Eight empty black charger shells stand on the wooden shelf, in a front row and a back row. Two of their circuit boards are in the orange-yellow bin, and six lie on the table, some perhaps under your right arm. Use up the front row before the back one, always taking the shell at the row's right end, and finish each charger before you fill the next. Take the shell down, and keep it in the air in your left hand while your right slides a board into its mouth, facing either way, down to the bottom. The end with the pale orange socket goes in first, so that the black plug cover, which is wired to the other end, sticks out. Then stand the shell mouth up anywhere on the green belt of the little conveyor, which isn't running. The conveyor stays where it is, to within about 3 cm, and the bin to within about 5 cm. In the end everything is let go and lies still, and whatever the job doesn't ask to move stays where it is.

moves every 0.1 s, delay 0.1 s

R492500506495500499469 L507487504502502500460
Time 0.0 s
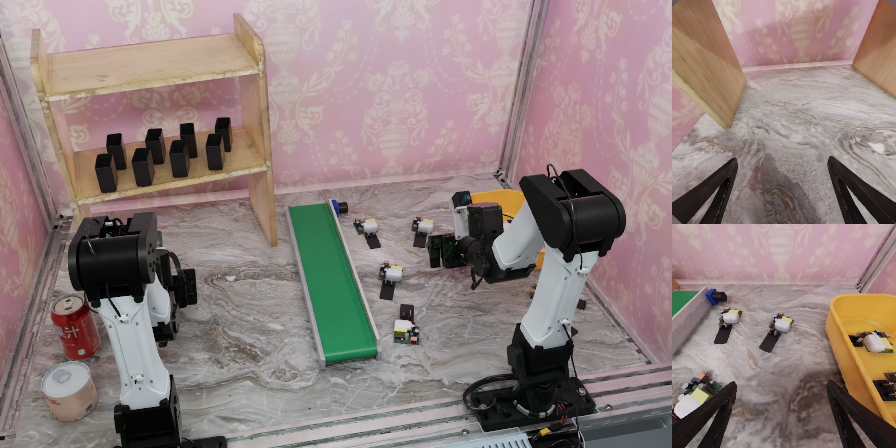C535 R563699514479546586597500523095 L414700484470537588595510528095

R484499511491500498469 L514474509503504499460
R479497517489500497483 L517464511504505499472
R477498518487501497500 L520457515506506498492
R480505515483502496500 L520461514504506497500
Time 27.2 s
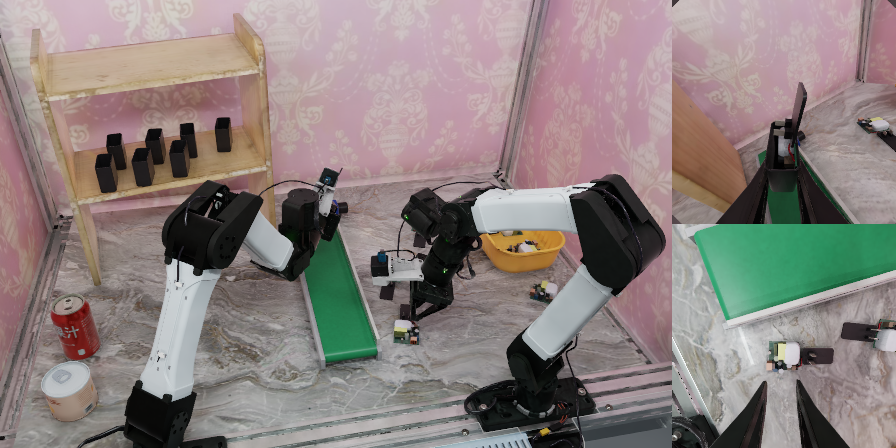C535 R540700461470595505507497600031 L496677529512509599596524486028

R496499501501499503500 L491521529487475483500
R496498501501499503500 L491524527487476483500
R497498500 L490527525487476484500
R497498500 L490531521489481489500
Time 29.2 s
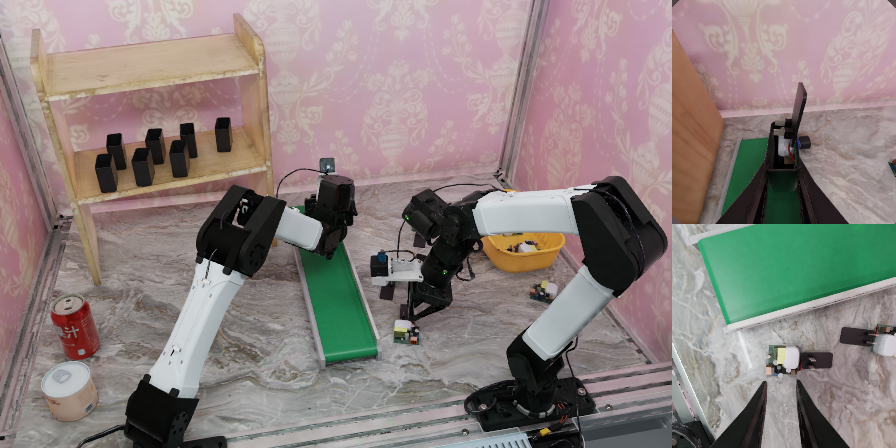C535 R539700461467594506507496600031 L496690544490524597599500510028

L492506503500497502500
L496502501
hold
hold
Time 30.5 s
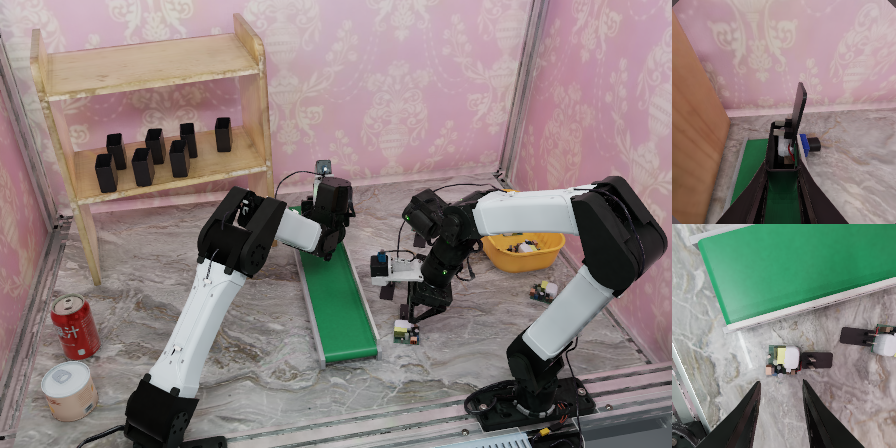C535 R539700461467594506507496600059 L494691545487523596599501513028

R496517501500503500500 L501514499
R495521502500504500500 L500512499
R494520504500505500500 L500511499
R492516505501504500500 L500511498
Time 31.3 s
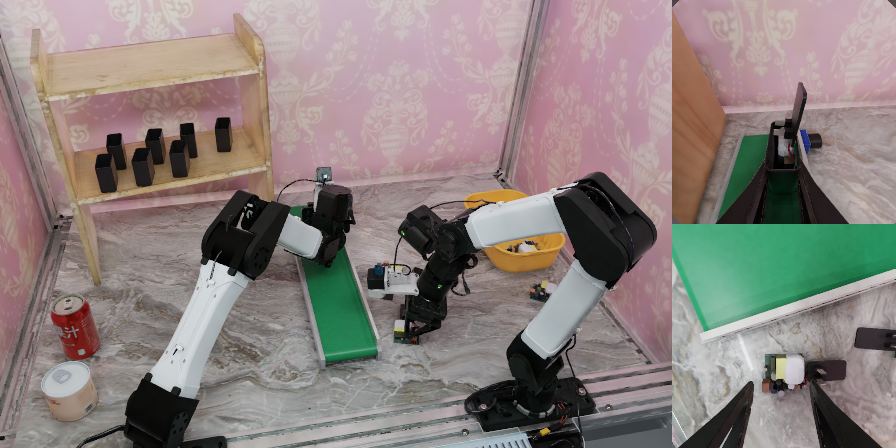C535 R538708461468594507511496599059 L494696545487522597599501513028

R496511502 L499511497
R496512501 L499508497
R496511501 L499508497
R496508502 L498508497
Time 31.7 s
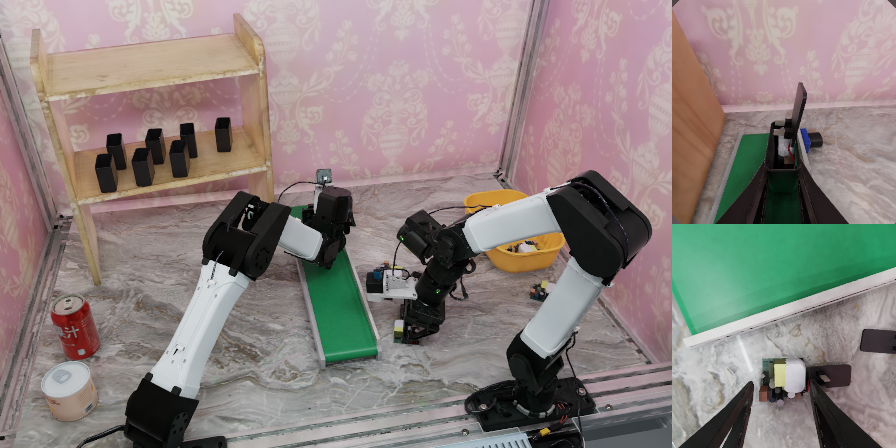C535 R537711461467594507511496599059 L494696545487522597599500513028

R497506502 L498509497
R498504501 L498508497
R499504500 L499508497
R499504500 L499508498
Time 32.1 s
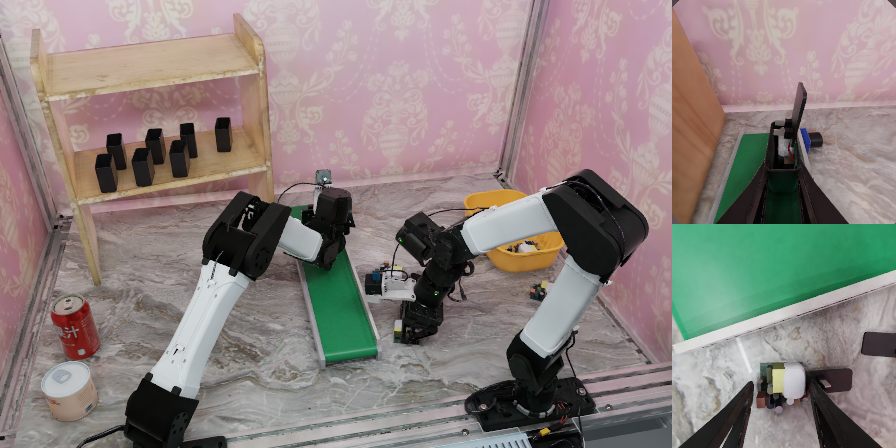C535 R537712462467594508511496599059 L494696545487521597599500513028

R499504500 L499508498497500501500
R499503500 L499508498497500501500
L500508498497500501500
L499507498497500501500
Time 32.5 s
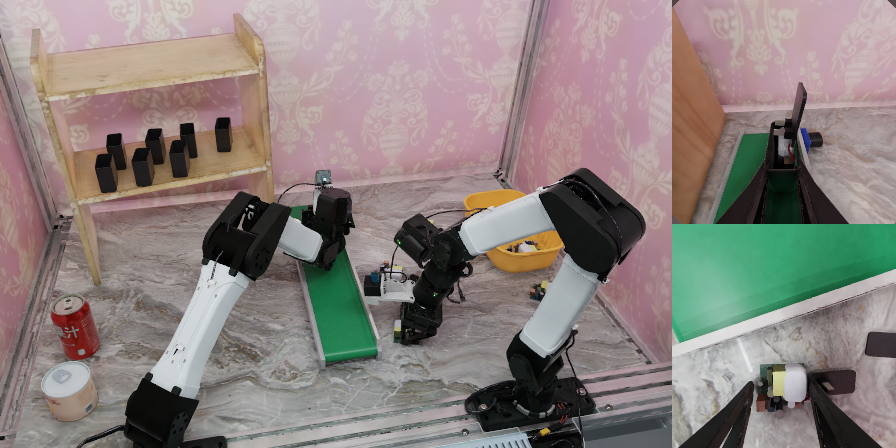C535 R536713462468594508512496599059 L494696545487521597599500513028

L499507498497500501500
L499507498497500501500
L500507498497500501500
L499507498497500501500
L499506499
L499505499
L500505499
L500505499
L500505499
R500499500500500500494 L499505499498500501529
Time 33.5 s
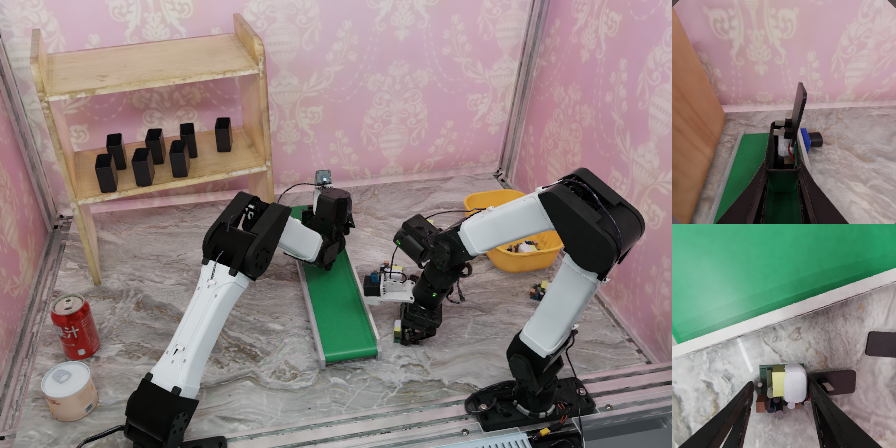C535 R536713462468594508512496599059 L494696545487521597599500514028

R500499500500500500494 L500505499498500501529
R500499500500500500488 L501498501501500499518
R500500500 L500500500500500500500
R500500500500500500504
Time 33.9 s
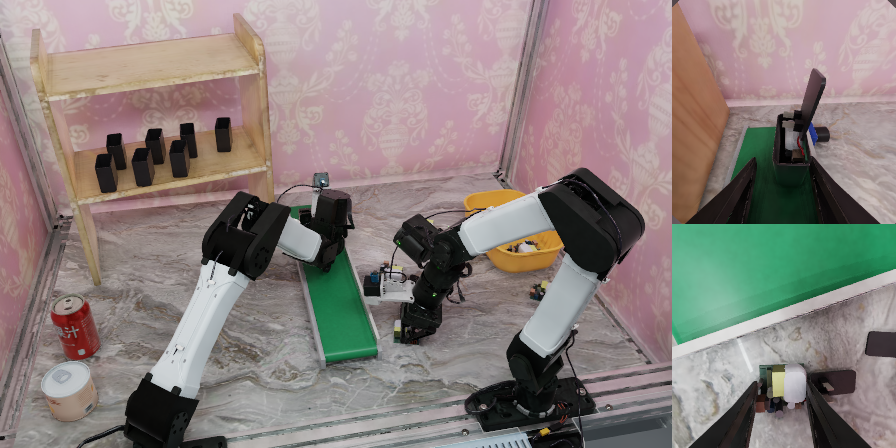C535 R536713462468594508512496599050 L492699544485525596599500516055

hold
hold
hold
hold
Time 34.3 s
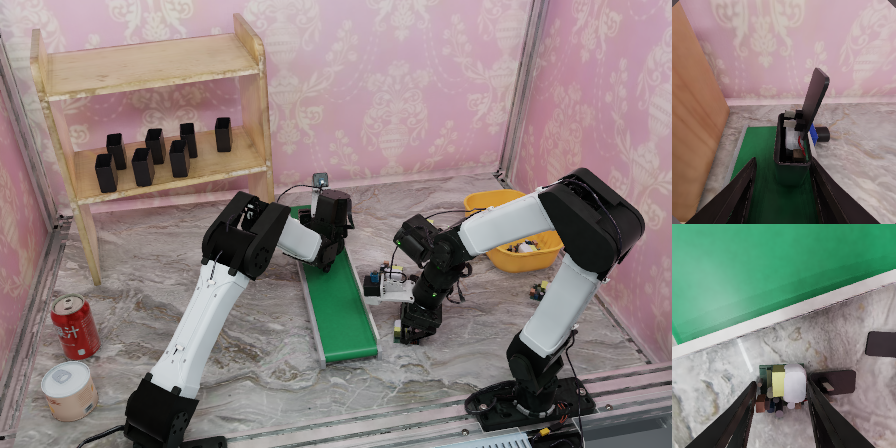C535 R536713462468594508512496599053 L492699544484525596599499516055

R500500500500500500494
R500500500500500500494
R500500500500500500488
R500500500500500500488
R500500500500500500494
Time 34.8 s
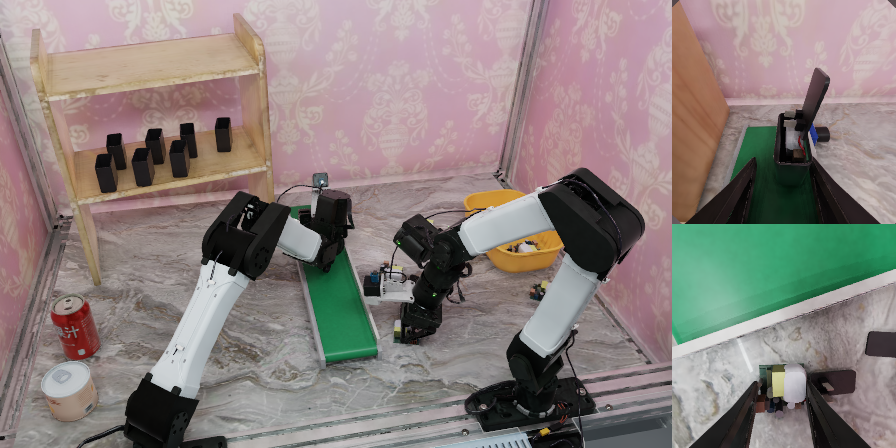C535 R536713462468594508512496599050 L492699544484525596599499516055

R500500500500500500494
R500500500500500500494 L503495500
R500500500500500500504 L505490499
L505483487
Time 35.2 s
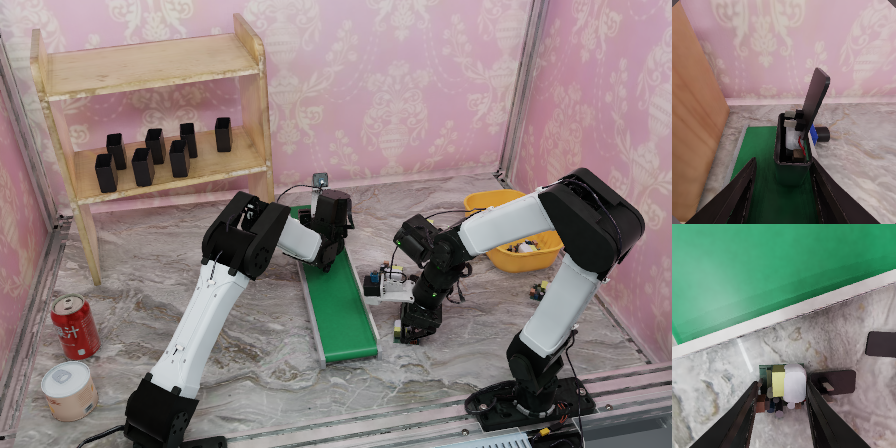C535 R536713462468594508512496599050 L492699544484526595599499516056

L506476475
L498469470
L491461473505502500500
L481455481508502499500
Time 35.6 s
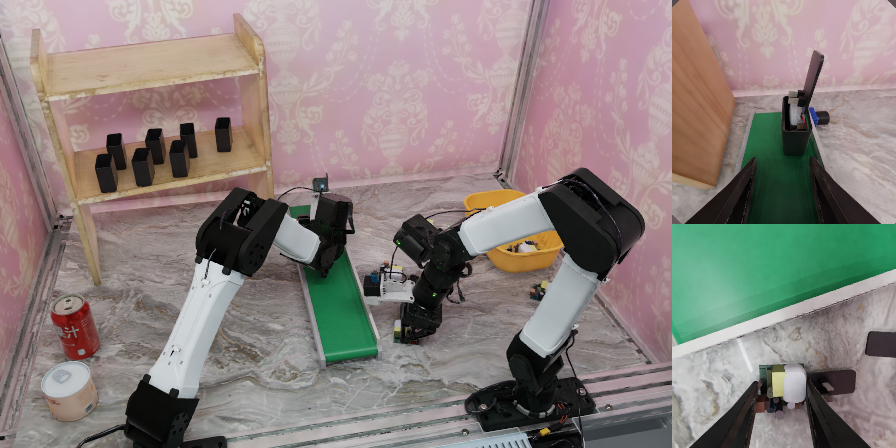C535 R536713462468594508512496599050 L491701533484534593599505515056

L476444488511502497500
R501492501500508500500 L475429495516502494500
R502492501500508500500 L484427504518501492500
R503486501500515500500 L485427505519502492500
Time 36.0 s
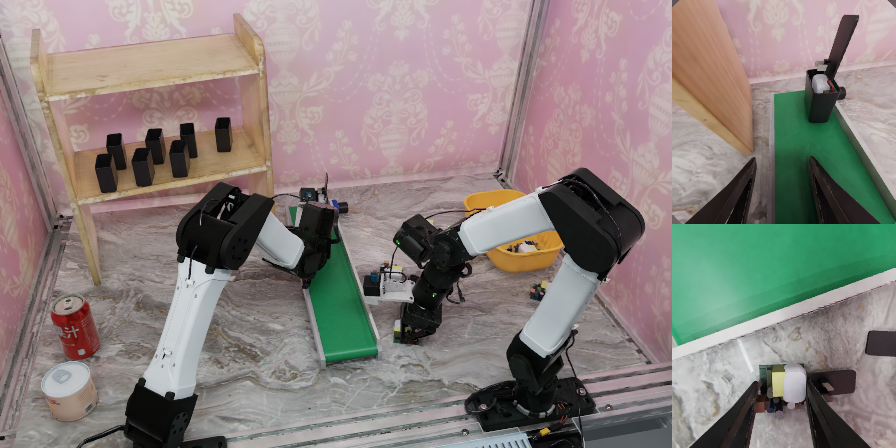C535 R537713461469595508515497599050 L481699525483538591598510514056

R504486504501521501500 L485430502519503493500
R504486505501526502500 L477432496518503494500
R504490506501529502500 L473426496519503493500
R504494505501522501500 L485429504520503493500
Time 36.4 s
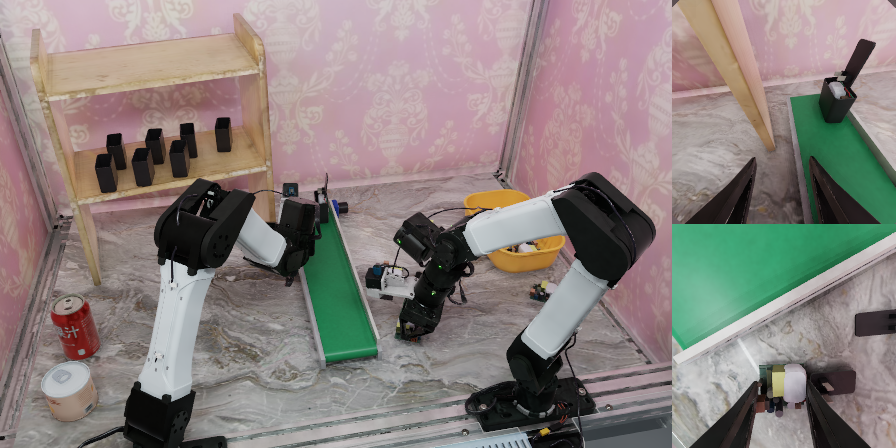C535 R538709461471595515535496594050 L473694520484538591599509513056

R505497504501523500500 L486429503520503493500
R507498504501525500500 L485432501519504494500
R508498504501528501500 L477432495518504495500
R509498505501530501500 L472427495519503495500
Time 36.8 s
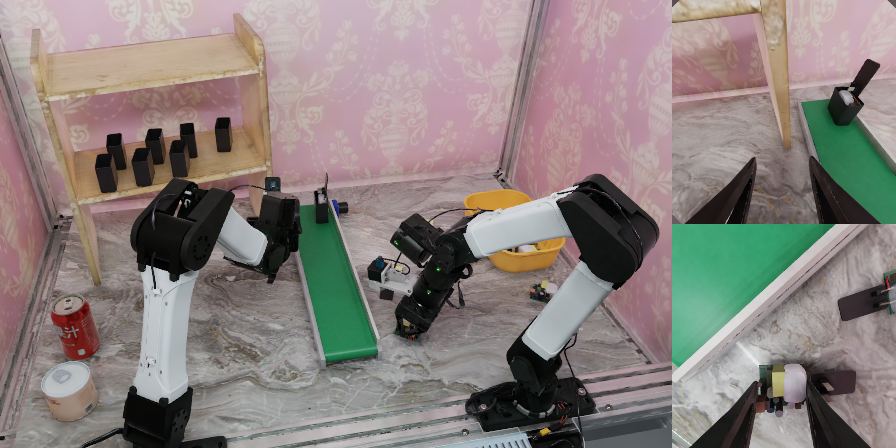C535 R538709462474595520554497584050 L465688516486537592599508512056

R510499504501531501500 L473426495519504495500
R510502504501529500500 L475429493518504496500
R510505504502528500500 L475433492517504497500
R510507504502523500500 L474435491517505497500
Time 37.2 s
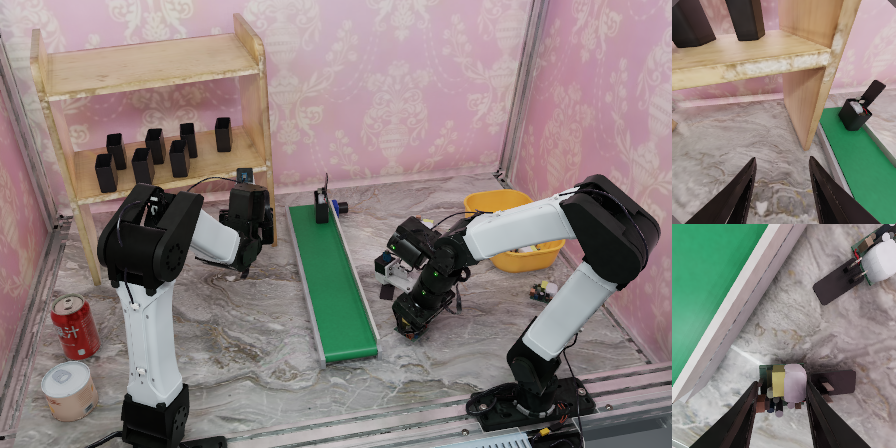C535 R539709462480594526575497566050 L453678510486533593599505513056

R510510504502519499500 L474437491516505498500
R508510504502515499500 L473437491516505498500
R505510505502512500500 L475437490516505499500
R503506505503509501500 L475438489516505500500
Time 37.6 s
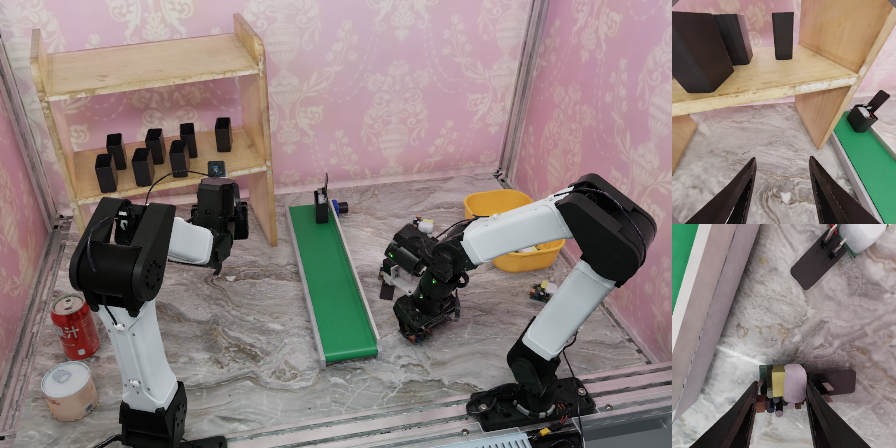C535 R541712462485595528583497556050 L443672505487532594599502513056

R502504505503506501500 L474439488516506500500
R502501505503504500500 L476440490516506501500
R502501505503503500500 L477441491516506501500
R502501504502502499500 L482444496515506502500
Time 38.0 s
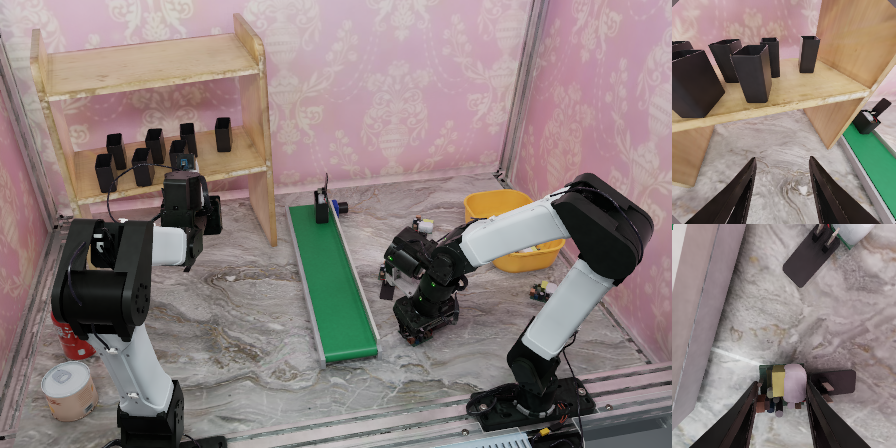C535 R541712462485595529585497553050 L432664499489531594599500512056

R502501504 L484446500515506502500
R502501503 L489448508515505503500
R502500502 L492445514517505503500
L496441519518505504500
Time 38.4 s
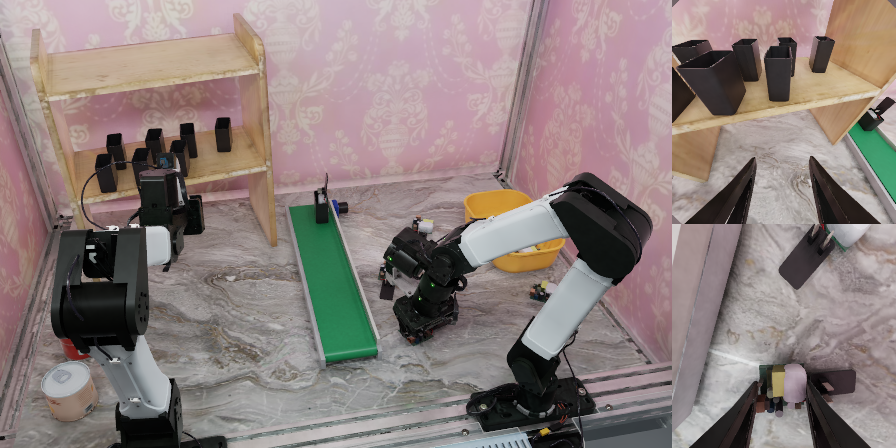C535 R541712463486594530585496552050 L427664498491534594599499510056

L497444521518504504500
L498449520517503504500
L498451519517502504500
L498450519518502504500
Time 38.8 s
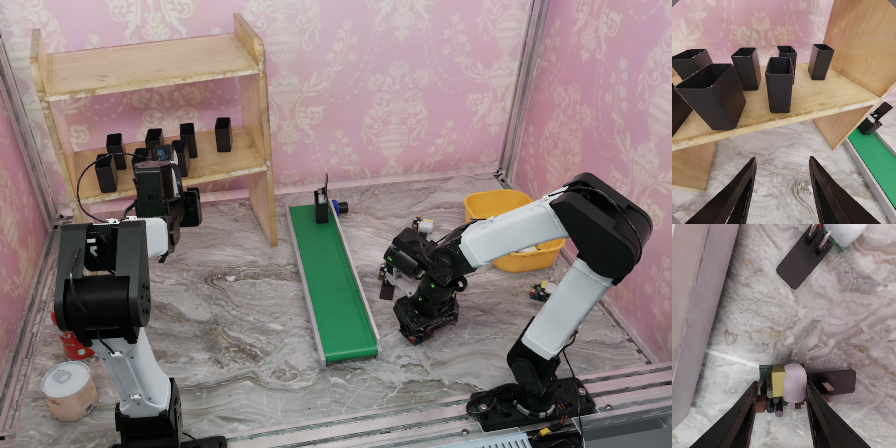C535 R541713463487594531586495552050 L427663502492534594600498509056

L497448519518502504500
L497448519519502504500
L497446519519502505500
L498447517519501505500
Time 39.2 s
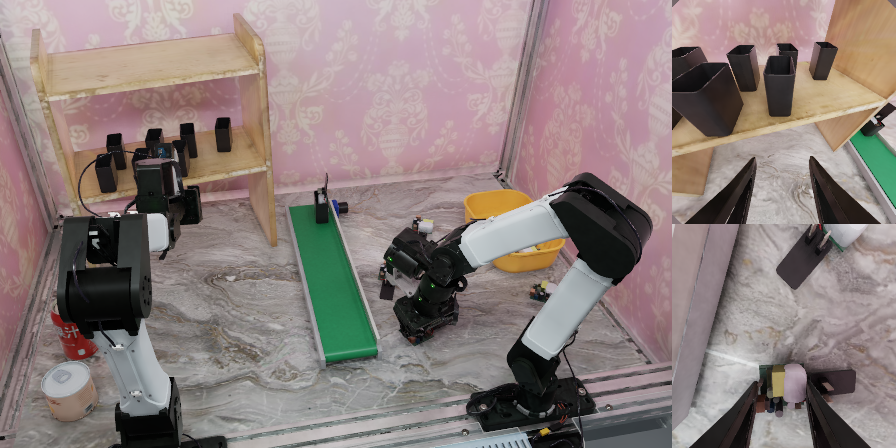C535 R541713463487594531586495552050 L426664504493535594600498508056

L498445515519501505500
L499445513519501504500
L499446512519501504500
L499447512519501504500
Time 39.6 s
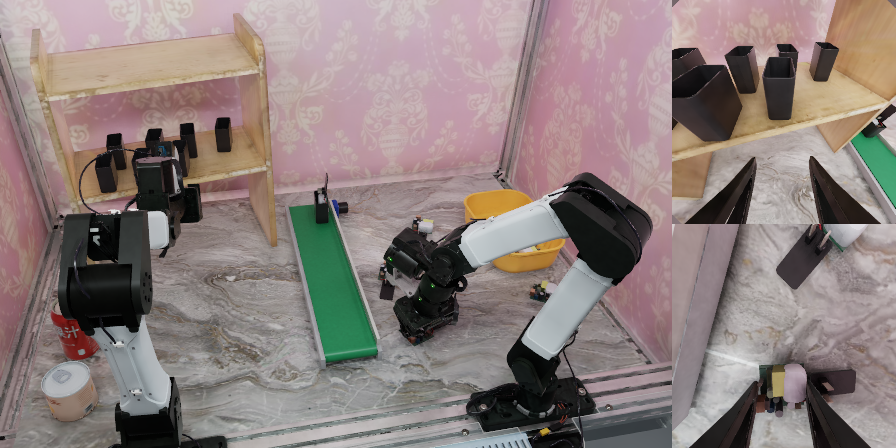C535 R541713463487594531586495552050 L426663505493534594600498508056

L499448511519501504500
L499451510518501504500
L499460508515501503500
L499470505512501502500
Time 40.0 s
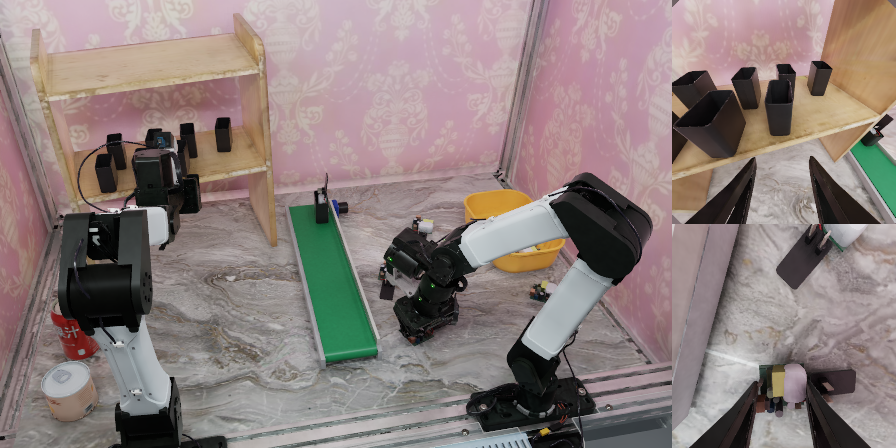C535 R541713463487594531586495552050 L426656507493526596600500508056

L500478503509501502500
L499484501507500501500
L500489500504500500500
L499493499
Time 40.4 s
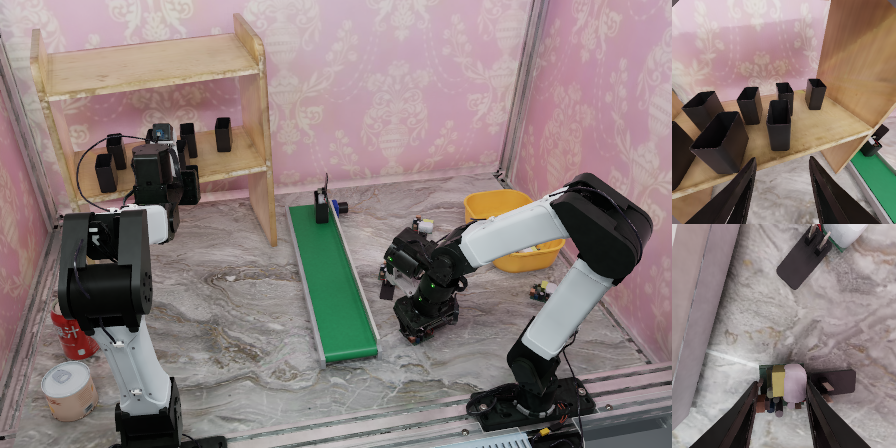C535 R541712463487594531586495552050 L426651508493519598600501507056

L499497499
hold
hold
hold
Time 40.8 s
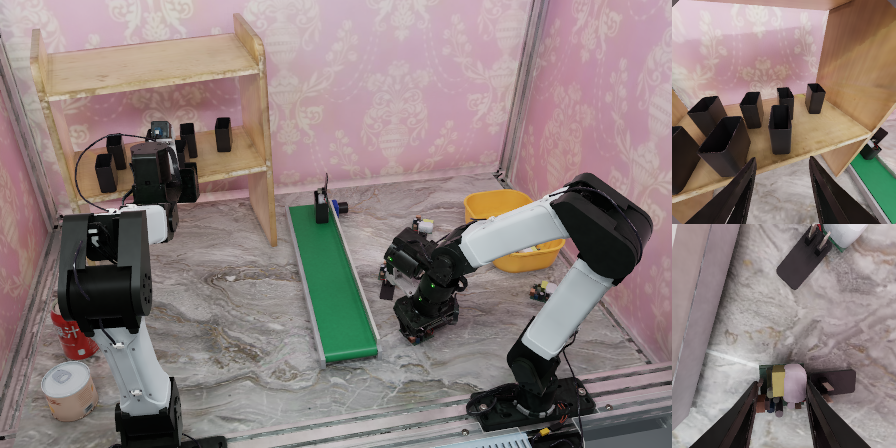C535 R541712463487594531586495552050 L426650508493518598600501507056

hold
R500501500500500500514 L501503506500499499500
R500501500500500500509 L501504513499498499500
R500501500500500500505 L500505518499497499500
L498510520498496499500
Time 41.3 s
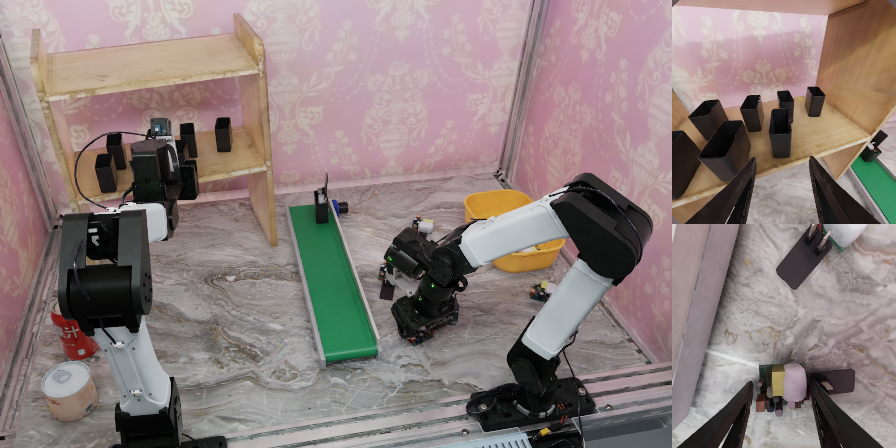C535 R541713463487594531586495552059 L425648510492516598600501507056

R501485498500497500500 L498514517497496498500
R502471496500495501500 L499514515497497498500
R501471496500495501500 L500511511498498499500
R499478498500488500500 L500510510
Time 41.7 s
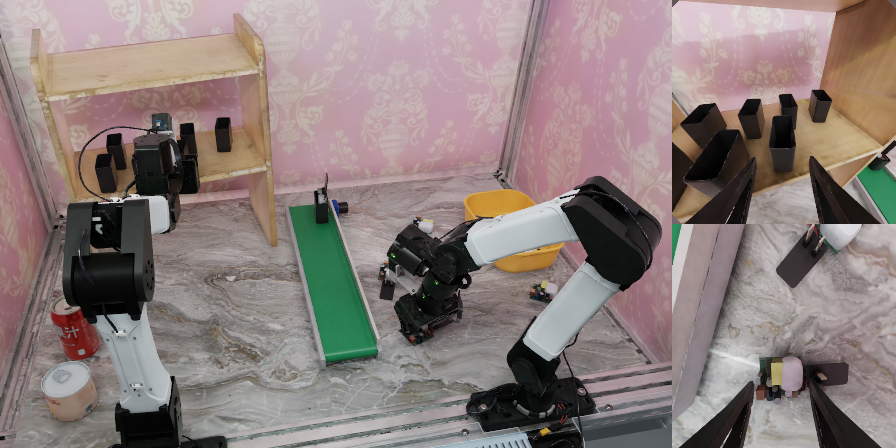C535 R542707462484593532584496553059 L425649514491517598600501509056

R500491498498481498500 L500511510
R502496498498475497500 L500511512
R499494499498471499500 L500512512
R496492498499468500500 L500512512
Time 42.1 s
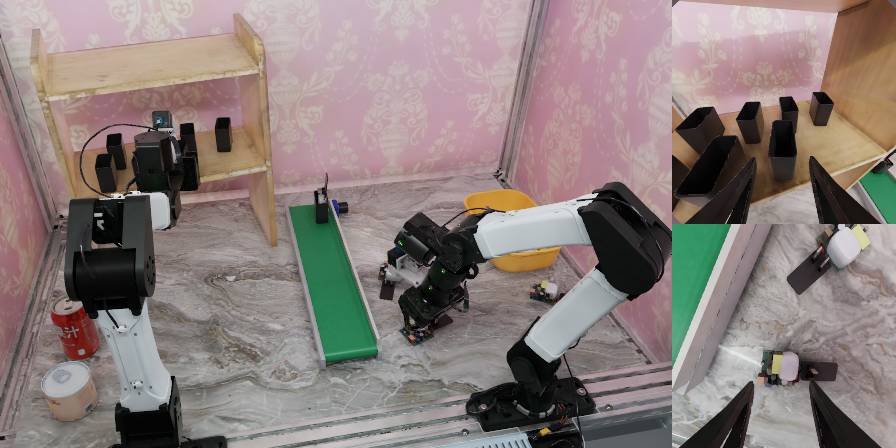C535 R543705462481594527574496567059 L424649516491517598600501509056

R495492498499467501500 L500512512
R494491498499467501500 L501512510
R494490499499467502500 L501512507
R493489500500466502500 L501512505
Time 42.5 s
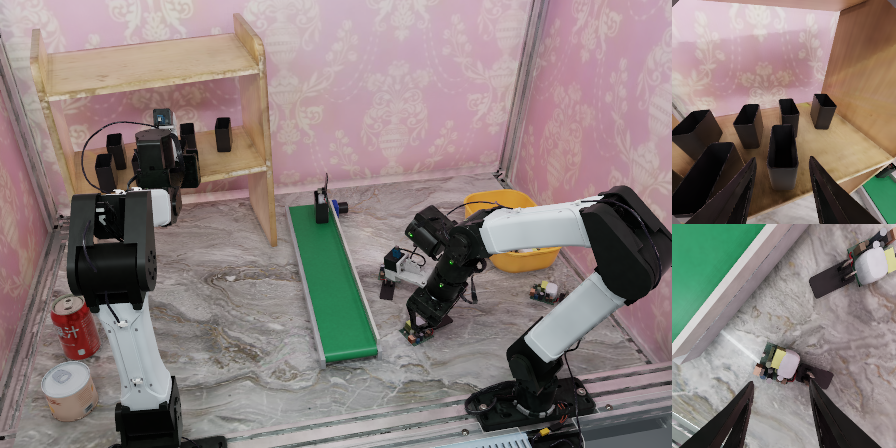C535 R544704462475595519553496585059 L424649518491517598600501509056

R494491499499466502500 L501512504
R494492498499466502500 L501512504
R495493498498466501500 L501512504
R495493498498466502500 L501511503
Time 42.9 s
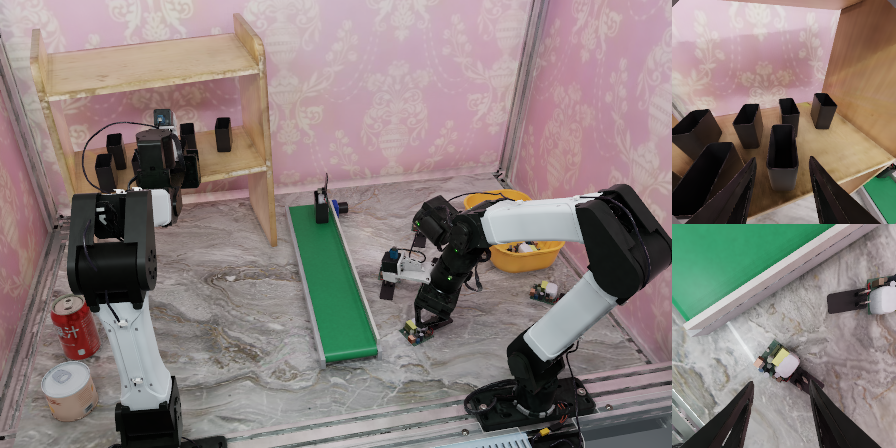C535 R545703463471595511527497596059 L424650519490518598600501510056

R495493497498466502500 L500507502
R496494496497466502500 L500503501
R497494496497467502500
R497494496497467502500
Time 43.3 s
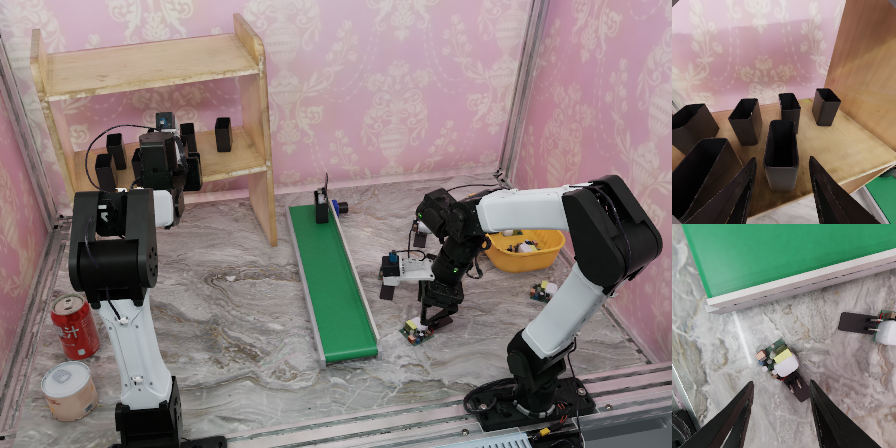C535 R545702464469595501497498600059 L424651519490519598599501511056

R498493496497467502500
R499494495497467502500
R499494495496467502500
R501494495496471502500
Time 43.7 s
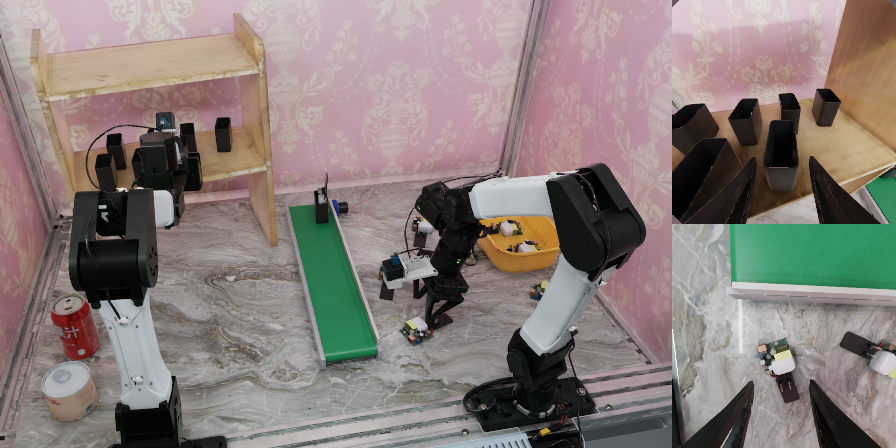C535 R545701465470595492468498595059 L424652519490519598599501511056

R502493496496474502500
R505491497496482502500
R506491498495489502500
R506493498495493502500
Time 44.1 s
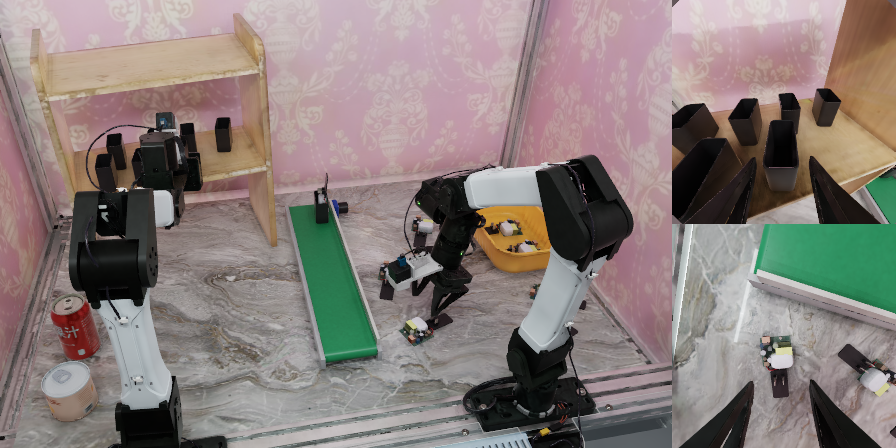C535 R546699467472595487451497587059 L424652519490519598599501511056

R505497498495496501500
R502501497495497501500
R500504496495498501500
R498506496495498501500
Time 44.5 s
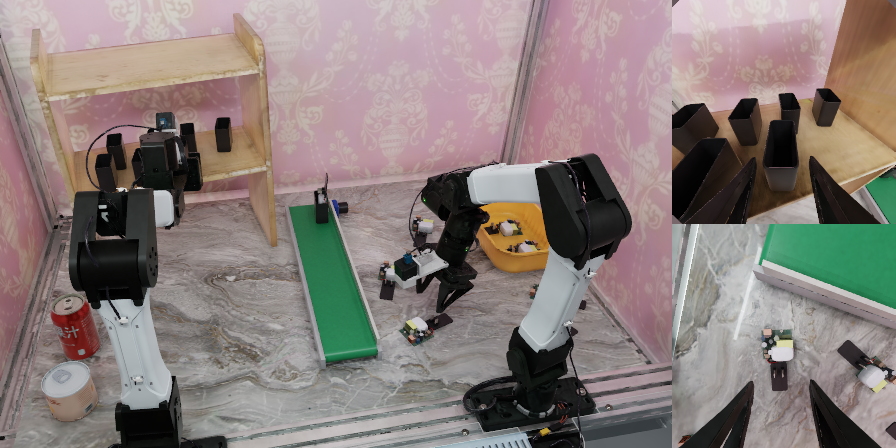C535 R548699468472595486449498586059 L424652519490519598599501511056

R498507496495498502500
R498506495495499502500
R498505494495499502500
R498504493495499501500
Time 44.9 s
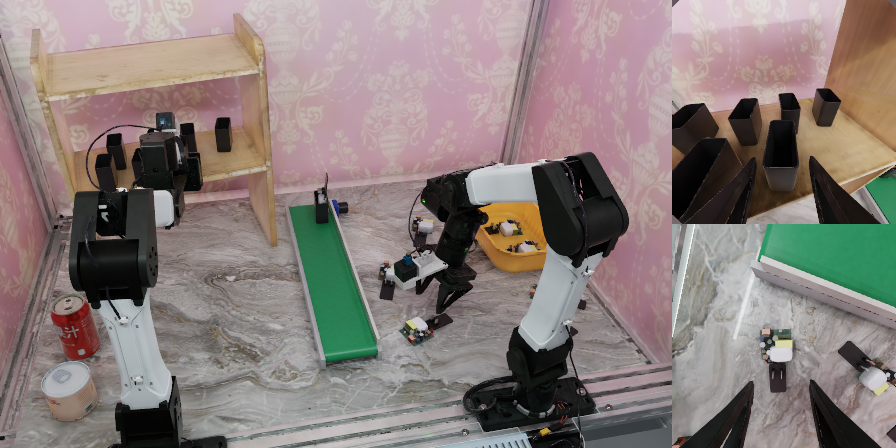C535 R548700468472595486448498586059 L424652519490519598599501511056

R498503493495499501500
R498503493495499501500
R499503493495499501500
R499502493495499501500
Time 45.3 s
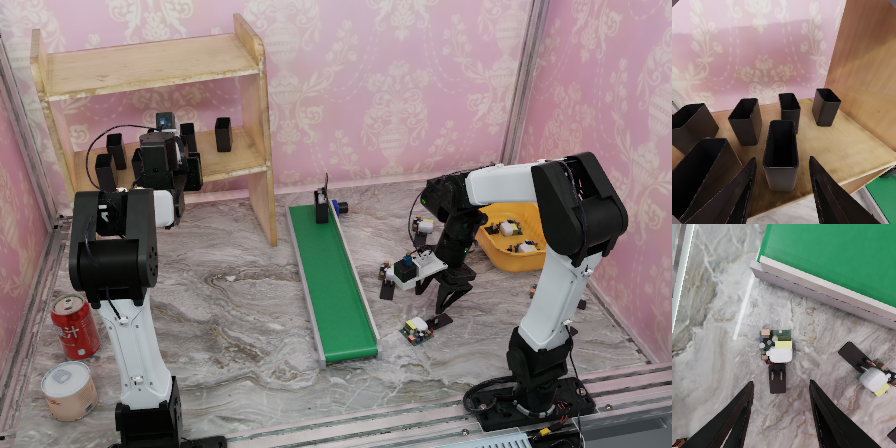C535 R547701468472595484448499585059 L424652519490519598599501511056

R500501494496500501500
R500500495
R501500497
R501500498
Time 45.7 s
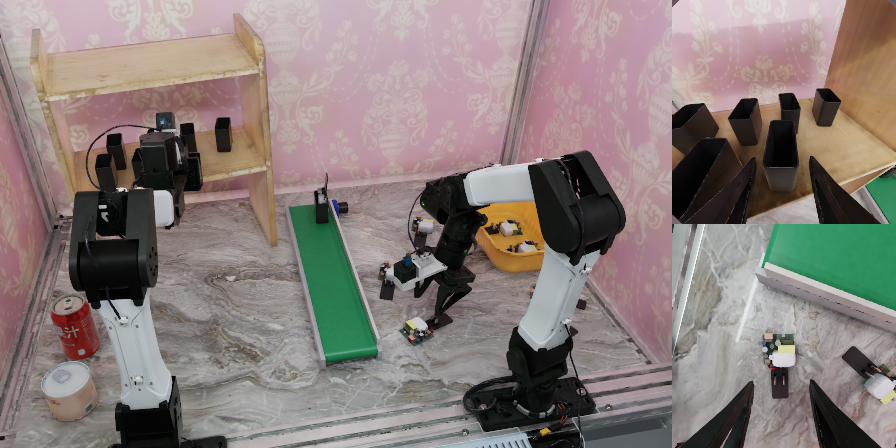C535 R547701467471594482448500585059 L424652519490519598599501511056

hold
hold
hold
hold
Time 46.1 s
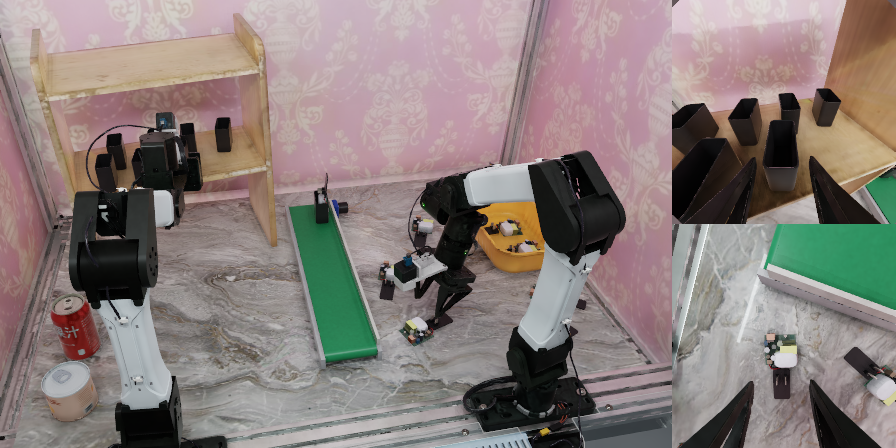C535 R547701466471594481448501585060 L424652519490519598599501511056

R500508500501500499505
R499516499500499499505
R497520500
R496520504
R494515506504499501500
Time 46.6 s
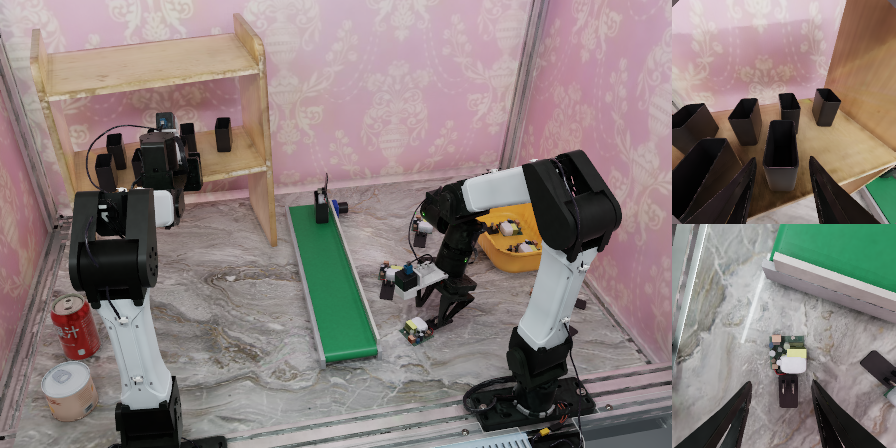C535 R548706465473594478448505585063 L424652519490519598599501511056

R493512506505499501500
R493510506505499501500
R494510506504500501500
R495509506503500501500
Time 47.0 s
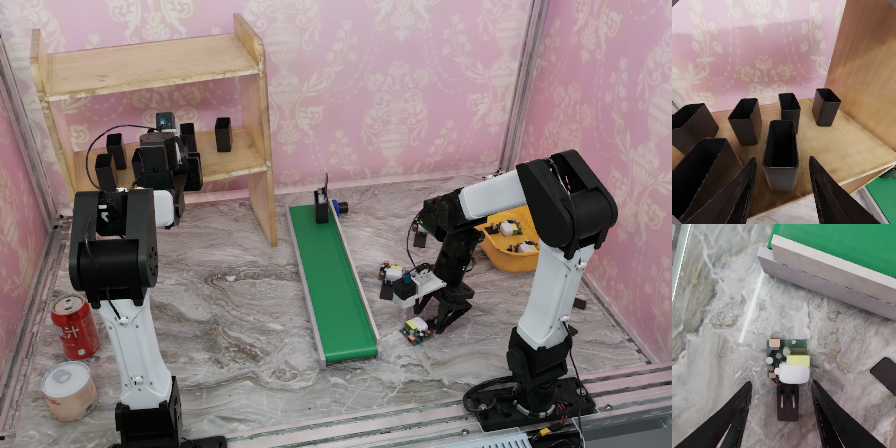C535 R547710464472594479447503585063 L424652519490519598599501511056

R495509506503501501500
R495508505503501501500
R495508504
R495506504
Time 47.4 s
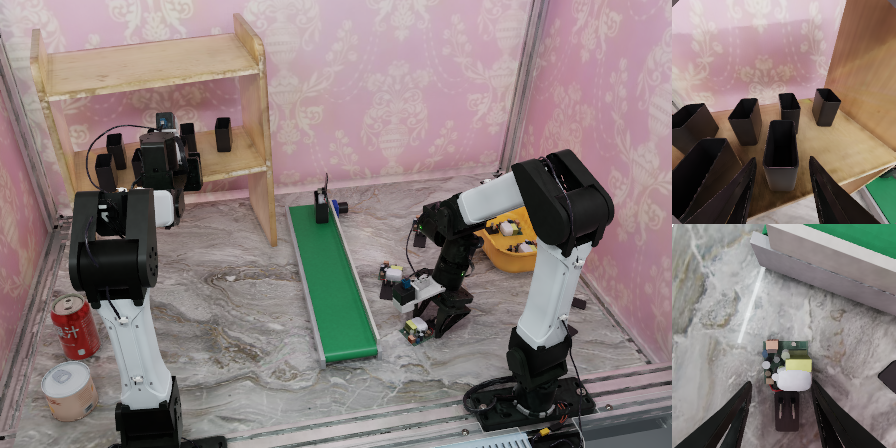C535 R547713465472594479447503585063 L424652519490519598599501511056

R495503505
R495501505
R495500504
R495500504
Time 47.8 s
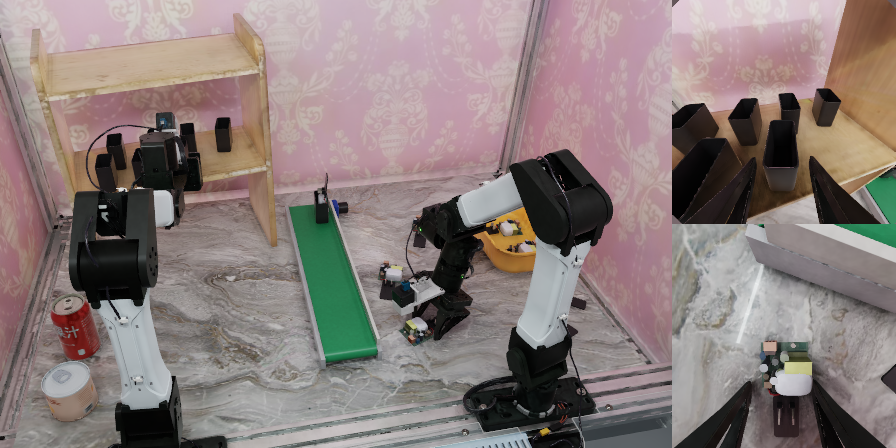C535 R547713465472594480447502585063 L424652519490519598599501511056

R496500503
R497500503
R498500503
R499500502
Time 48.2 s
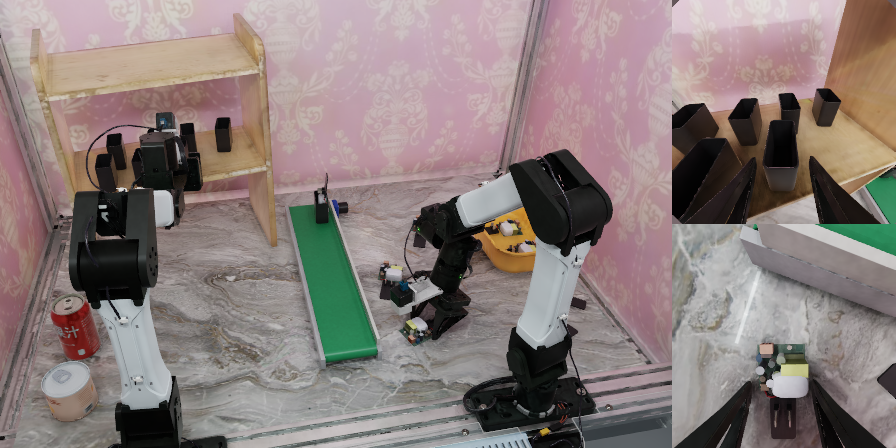C535 R546713465471594481448501585063 L424652519490519598599501511056

hold
hold
hold
R500500500500499499494 L500500500500500500494
R500500500500499499494 L500500500500500500494
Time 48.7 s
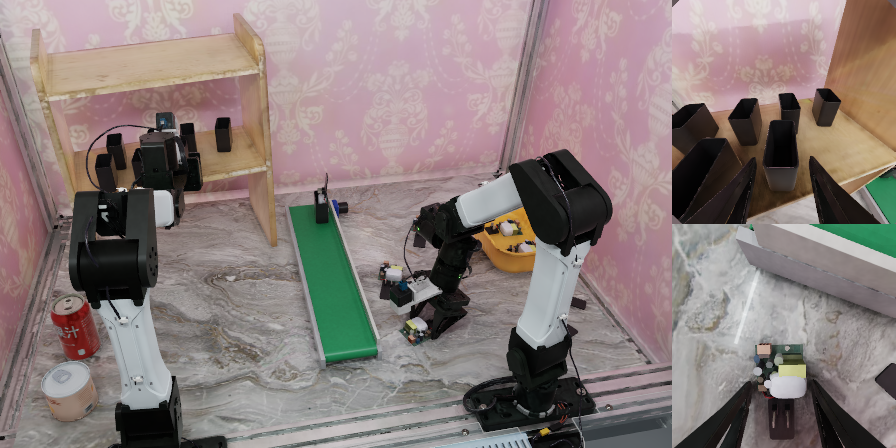C535 R546714465471594481447501585059 L424652519490519598599501511052

R500500501500500499488 L500500500500500500488
R501499502501500500488 L500500500500500500488
R501499502501500500488 L500500500500500500488
R501499502501500500488 L500500500500500500488
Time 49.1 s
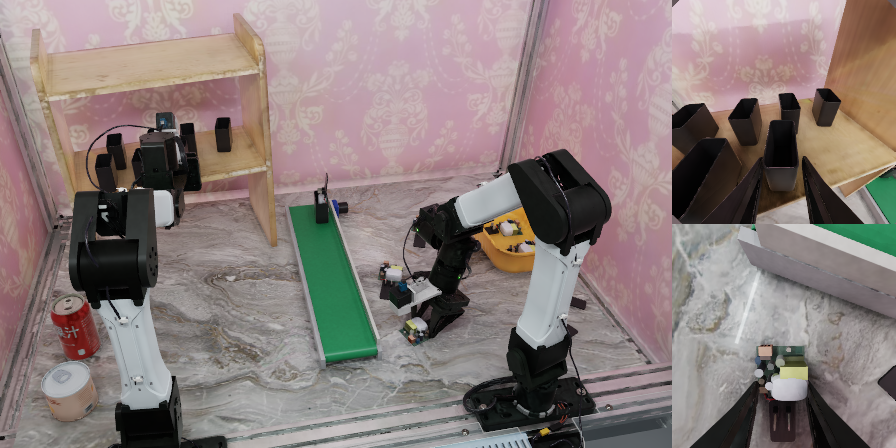C535 R546714465471594481447501585049 L424652519490519598599501511038

R500499502501500500494 L500500500500500500488
R500499502501500500494 L500500500500500500488
R500499502501500500494 L500500500500500500488
R501499502501500500504 L500500500500500500494
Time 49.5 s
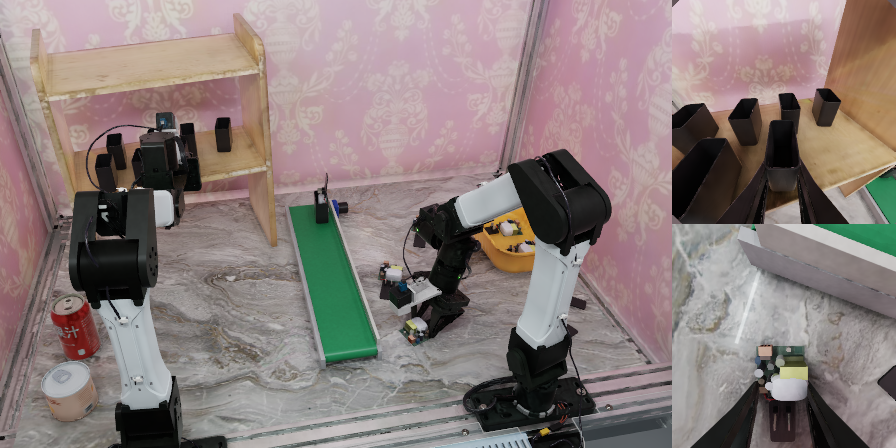C535 R546714465471594481447501585048 L424652519490519598599501511028

L500500500500500500494
L500500500500500500494
L500500500500500500504
R499484501500502499500 L501495489
R498469501499505499500 L502491479
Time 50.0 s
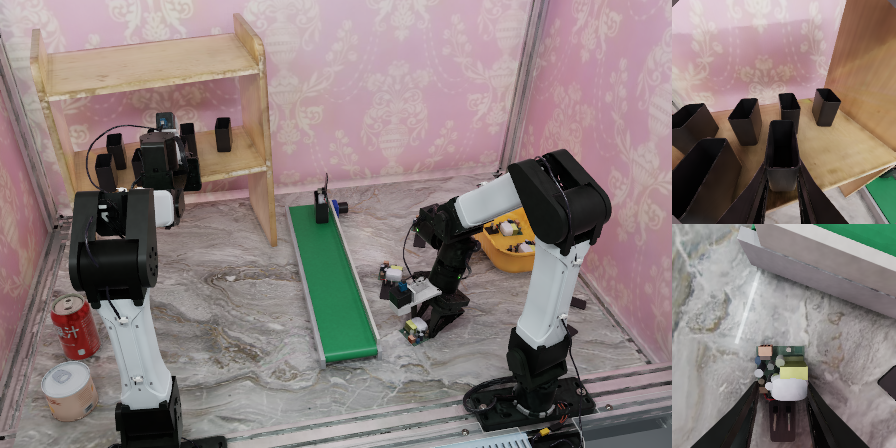C535 R546713465472594481447501585048 L424652519490519598599501511028

R498465500499505499500 L502489476
R496467497495513498500 L503489467501501501500
R495473491491519496500 L504491462502502502500
R489476491488524494500 L509498459503507508500
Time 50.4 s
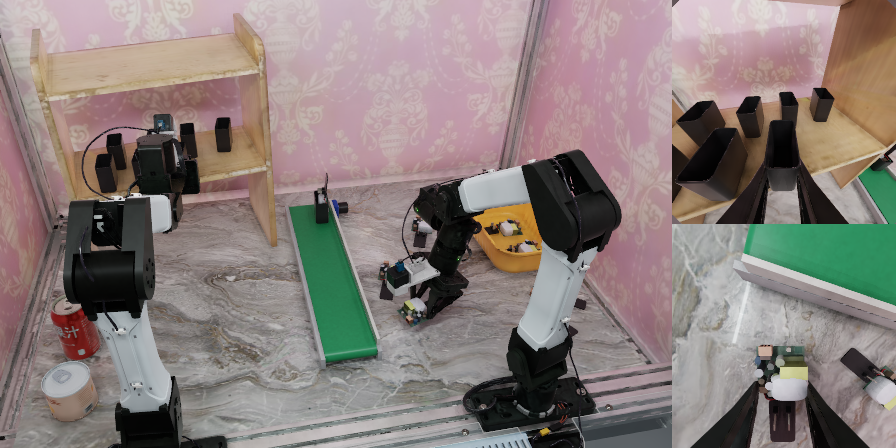C535 R544703468472595485455501589048 L425650511490519598599501511028

R484475494489527494500 L514498461506512513500
R480476497489529494500 L523501471508517518500
R480480497488531494500 L530504478509519520500
R480484497487531493500 L533507485510520521500
